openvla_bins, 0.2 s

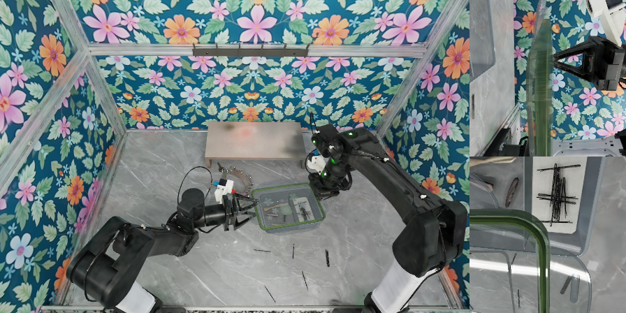R 253 122 809, -8 65 76, 98 -11 19, 1. L 54 151 782, 97 -11 21, 9 -65 -75, 68. Camera 886, 0 -63 -78

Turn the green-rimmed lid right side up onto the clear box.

128 128 128 128 128 128 0 128 128 128 128 128 128 182
